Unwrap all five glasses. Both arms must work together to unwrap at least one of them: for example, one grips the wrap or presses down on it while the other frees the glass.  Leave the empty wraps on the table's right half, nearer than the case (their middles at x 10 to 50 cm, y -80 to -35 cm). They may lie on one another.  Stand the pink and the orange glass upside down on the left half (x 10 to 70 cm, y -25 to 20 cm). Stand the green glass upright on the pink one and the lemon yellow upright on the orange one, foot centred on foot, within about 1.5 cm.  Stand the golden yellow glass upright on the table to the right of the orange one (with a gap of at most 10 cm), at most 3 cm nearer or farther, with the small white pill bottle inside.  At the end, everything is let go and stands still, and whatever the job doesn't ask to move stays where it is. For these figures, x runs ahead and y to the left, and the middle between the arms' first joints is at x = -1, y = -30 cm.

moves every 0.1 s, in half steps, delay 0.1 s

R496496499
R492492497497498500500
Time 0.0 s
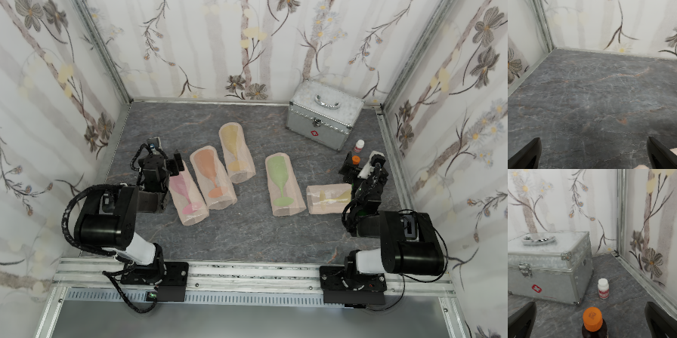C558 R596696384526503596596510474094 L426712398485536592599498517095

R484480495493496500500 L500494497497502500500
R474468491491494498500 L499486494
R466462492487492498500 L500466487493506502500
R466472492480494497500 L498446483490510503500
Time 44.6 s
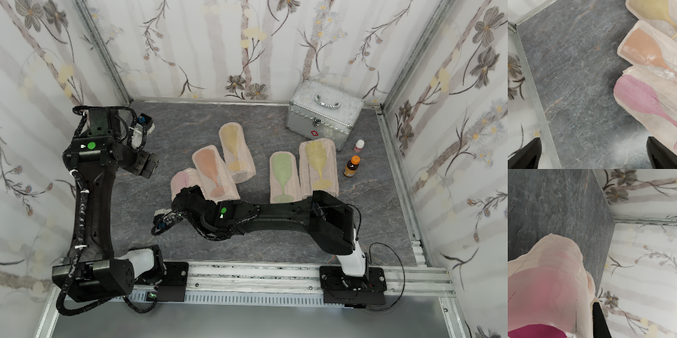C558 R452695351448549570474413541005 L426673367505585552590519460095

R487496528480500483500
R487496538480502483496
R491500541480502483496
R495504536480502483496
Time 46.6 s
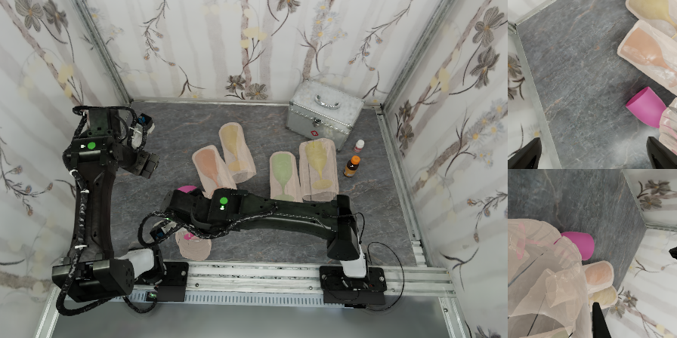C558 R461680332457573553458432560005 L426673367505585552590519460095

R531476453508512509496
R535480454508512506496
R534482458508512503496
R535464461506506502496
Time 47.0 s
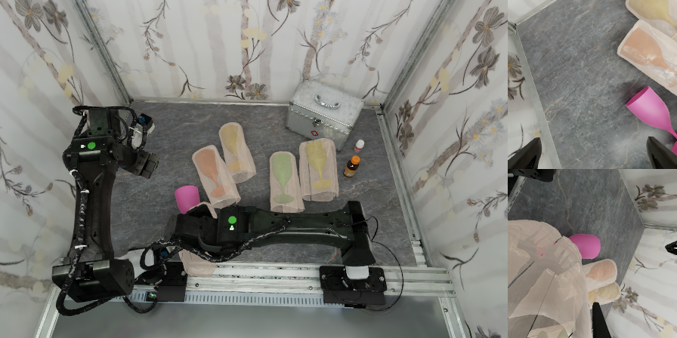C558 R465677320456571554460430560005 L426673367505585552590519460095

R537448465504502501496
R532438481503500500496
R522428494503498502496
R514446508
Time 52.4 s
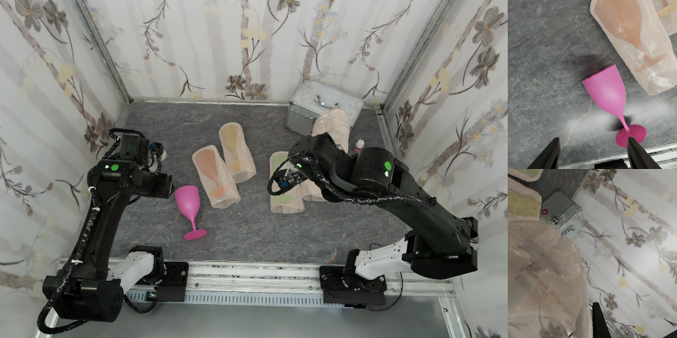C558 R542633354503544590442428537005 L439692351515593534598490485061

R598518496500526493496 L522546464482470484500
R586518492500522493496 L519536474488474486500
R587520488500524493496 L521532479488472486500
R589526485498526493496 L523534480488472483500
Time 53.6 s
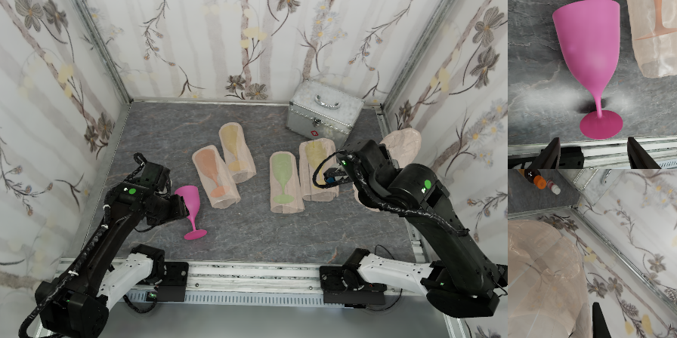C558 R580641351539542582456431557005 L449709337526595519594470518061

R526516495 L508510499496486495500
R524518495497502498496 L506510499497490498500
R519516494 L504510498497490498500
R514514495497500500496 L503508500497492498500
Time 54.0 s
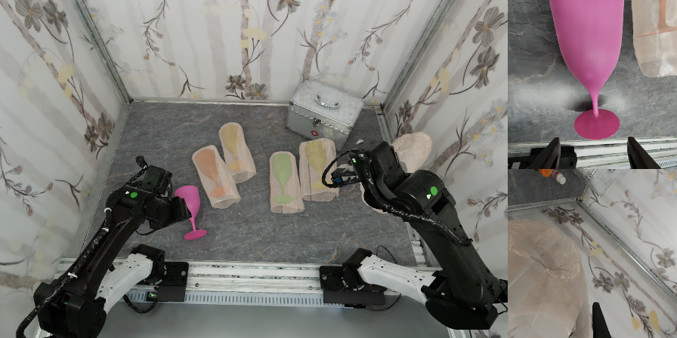C558 R585642351543542580458431559005 L450711336528594519592468522061

R514512495 L503508500497492498500
R515514496497500500496 L503508500497492498500
R514514495 L501508498498494499500
R507514498 L500506500
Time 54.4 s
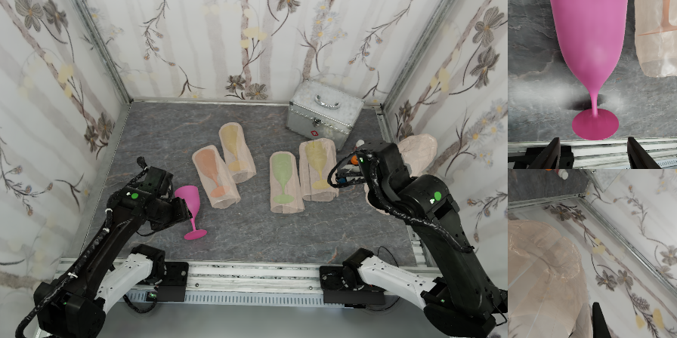C558 R588643350545542579459431560005 L451712335529594518591467525061

R500510497
R498510499
R500508497
R500508497
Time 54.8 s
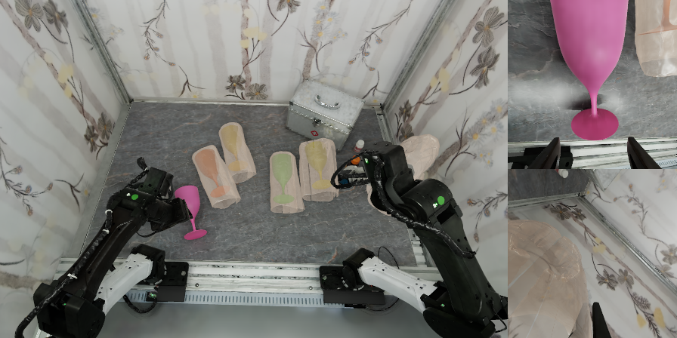C558 R589643350545541579459431559005 L451712335529594518591467526061

R500508497
R500506497
hold
hold
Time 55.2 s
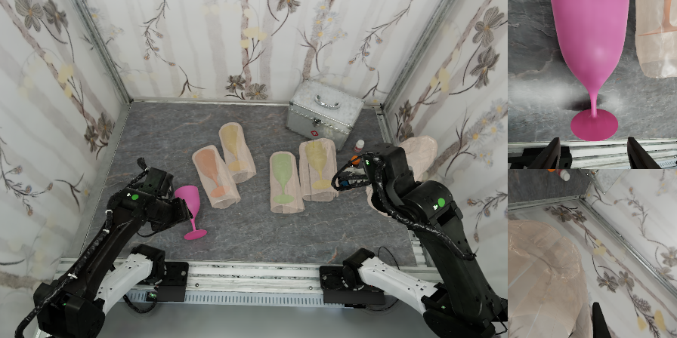C558 R589644350544542579458431559005 L451712335530594518590466527061

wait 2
L502506501
L503510502
R502518501 L506518505
R503536502499502502496 L507524508
R504560505498502503496 L507526510
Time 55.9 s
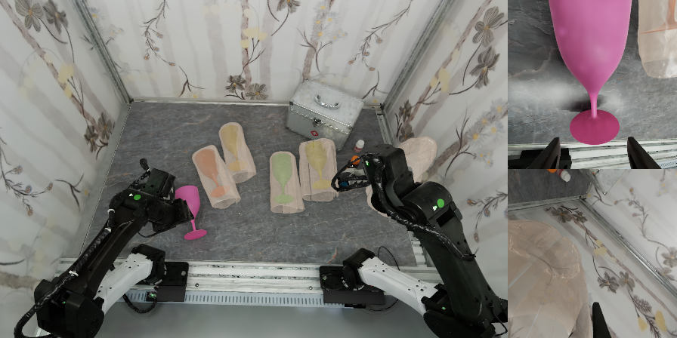C558 R589646349544542579458432560005 L452714335530594517591467526061

R501570508498500506496 L508524513
R499578512498498506496 L508522516
R498576513500496507496 L508520516
R496574515501496508496 L506520515
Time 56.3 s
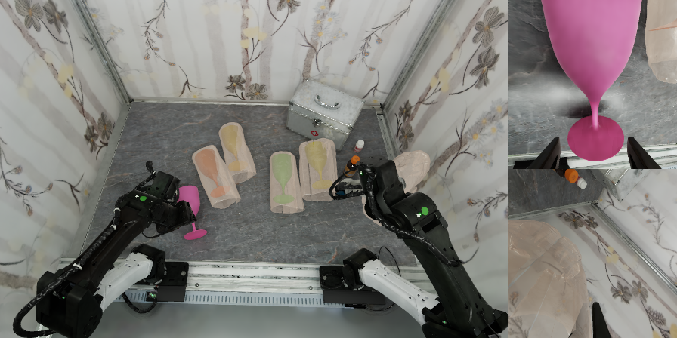C558 R591660349545546576460434564005 L453719335530594516591467527061

R495570516501496508496 L506518515
R494570518501496508496 L506518515
R494572518501496508496 L505516514
R494574518501496508496 L505514514
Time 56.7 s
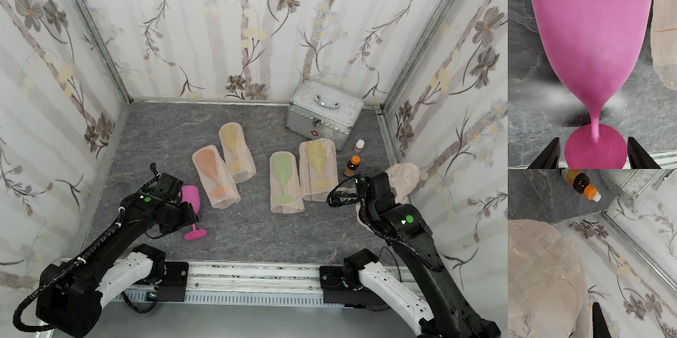C558 R592673350545549575462435566005 L454722336530594516591467527061

R494550515502494507496 L503508512
R495548516504494508496 L503508510
R495554516504496508496 L503508510
R495572516501496508496 L502512507
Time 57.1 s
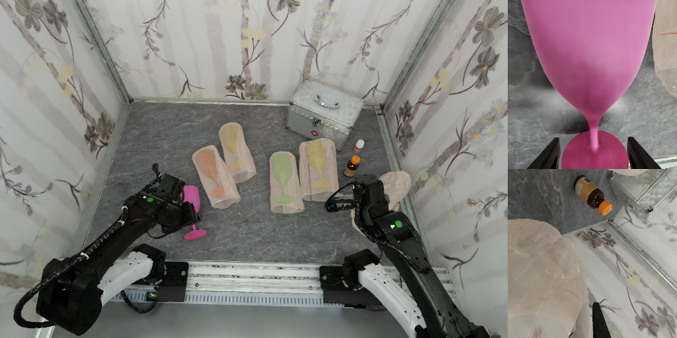C558 R592685351543552574464435567005 L455725337530594517590467527061

R494554515501494506496 L502508507
R492552514502496507496 L502510507
R490558513502496507496 L503510510
R490572510499496504496 L502512507
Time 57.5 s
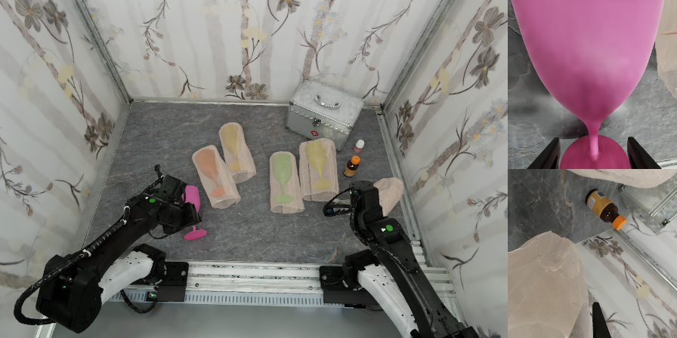C558 R593696352542554573465435568005 L455726338530594517590467527061

R482576501 L504514508
R472576494 L506516509
R473562489 L503512510
R472576484492498507540 L503508510
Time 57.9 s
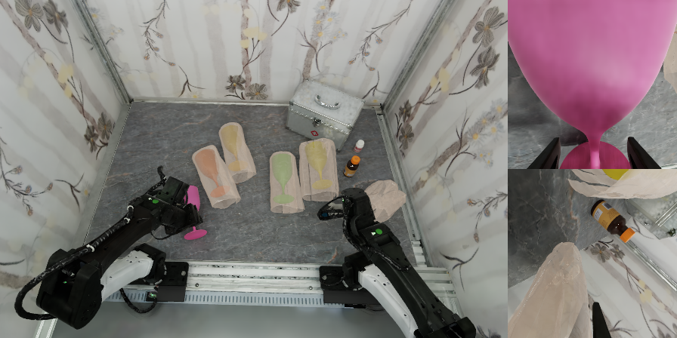C558 R591706354542550575464433565005 L456730338530594516591467527061

R473588482487500508540 L502504511
R474588488488500506540 L500502507
R477560500501504506540 L499500504
R484528505510506507540 L499500504
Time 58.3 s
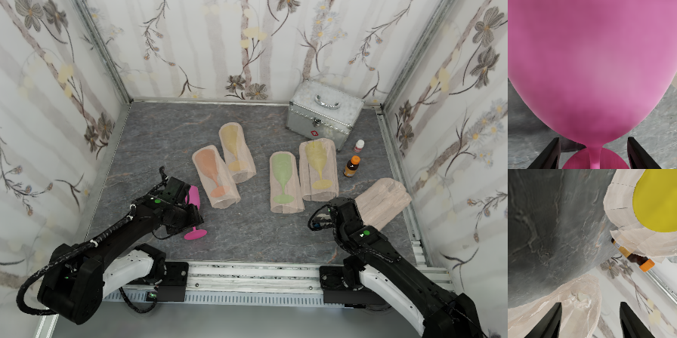C558 R586721351539558571462439570060 L456731338529594516591467527061

R485506504512506507520 L498500503
R479492492514506505500 L498500503
R474492475509506502500
R470492460507506500500 L499500502502498501460
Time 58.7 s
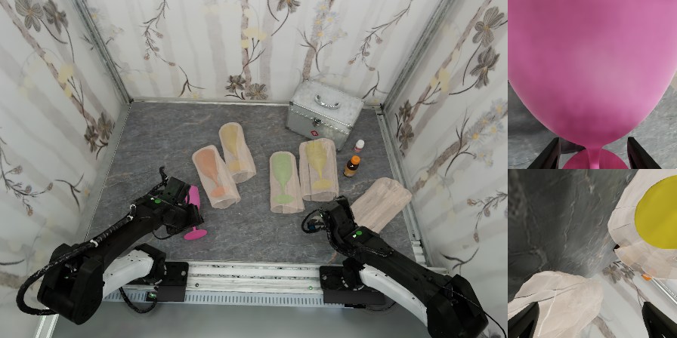C558 R582724350537557573463436568089 L456731339529594517591467527061

R476490452504512498500 L499498502500498500460
R483476452506516499500 L500498500500498500460
R492464454506518499500 L500498500500500500479
R505438466508518499500 L500490500500500500487
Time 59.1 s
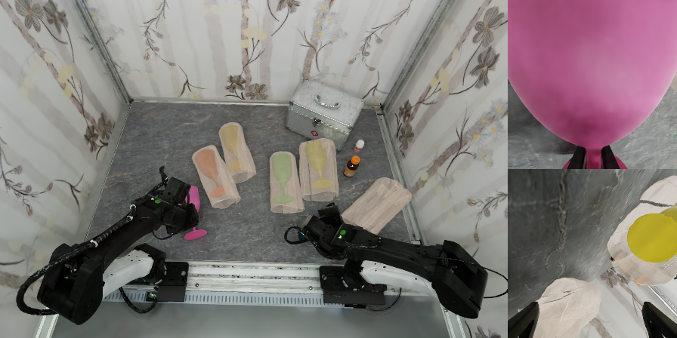C558 R574725343534559573461438568089 L456731339529594517590467527014

R515422476508516499500 L500482503500500500487
R522434487506512495500 L500482503500500500487
R524426488504508491500 L507452508
R523416490502504487500 L514426515
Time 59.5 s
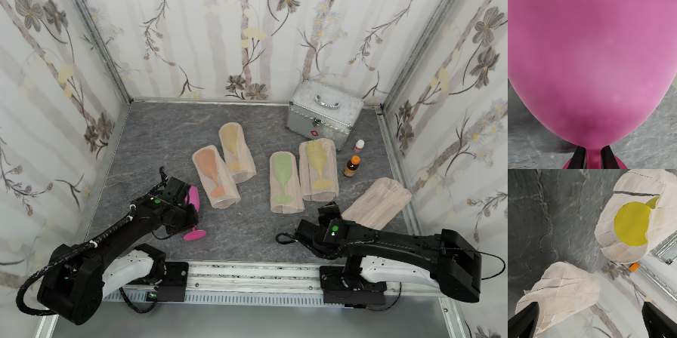C558 R572717341536558573469434568089 L456731338528594516591468528014

R516414492502502487500 L516418519
R518426493502500487500 L510430513
R523456493499500484500 L501462498
R522472494501500486500 L498482493
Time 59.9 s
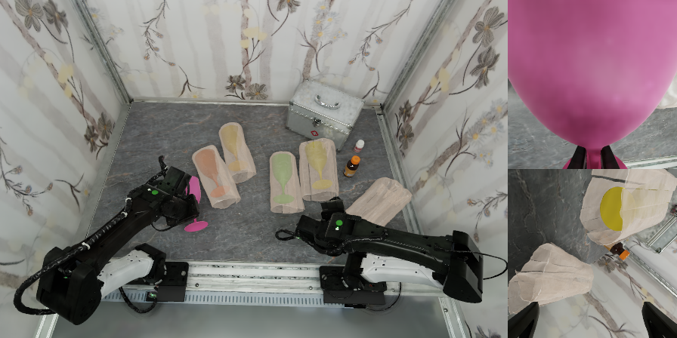C558 R572707340537558573470433568089 L458720342530594519590466527014

R515480496501498488500 L499488494
R511482498503498490500 L501488498
R510482500502498491500 L503486502
R510482500502498491500 L504486505
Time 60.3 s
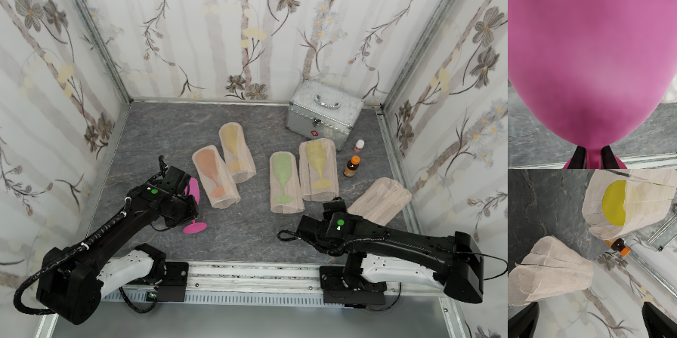C558 R573705340538558572468435569089 L458720340528595516591468528014

R507484500503498492500 L504488505
R504488501502498494500 L502492504
R503494500
hold
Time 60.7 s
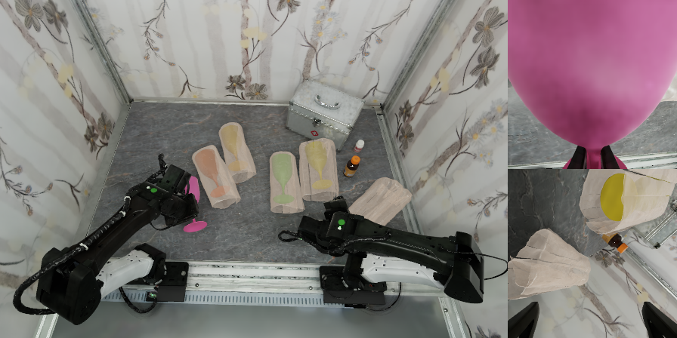C558 R574703340540556573466435568089 L458718341529594517590468528014

hold
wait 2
L501496506498496496490
L499492512494494491490
L496484522487486480490
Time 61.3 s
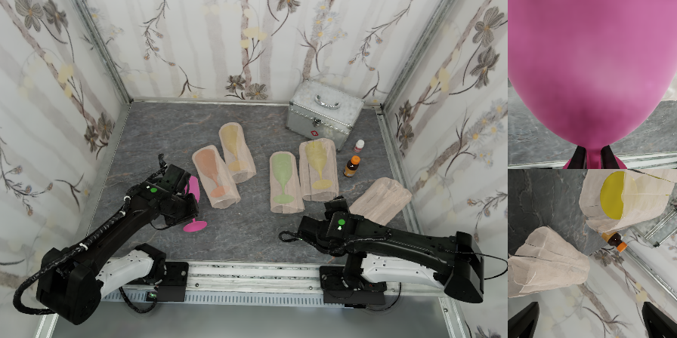C558 R575703340540555573465436568089 L458718341529594517590467528014

L493478530481480473490
L494472531478480466490
L498470529476480462490
L503468530474482458490
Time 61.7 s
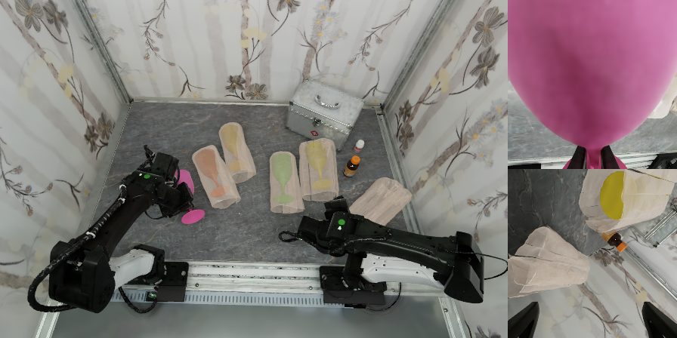C558 R575703340540555573465435568089 L455714348537592515581461544014

L506466532473482457490
L507464540472480454490
L509462547472480454490
R483502502505498504485 L509460554472478454490
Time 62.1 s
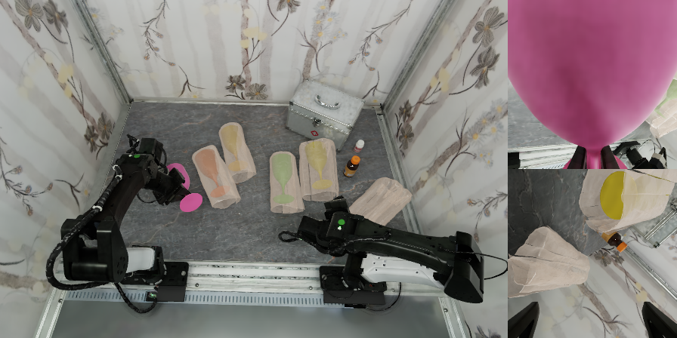C558 R575703340540555573465435568089 L453709356551586510566454560014

R466506505508494506485 L511460558471476453490
R441508508514490511492 L509462557472476454490
R425512513521486516500 L509464554471476455490
R425508513523488520500 L507468543475478461490
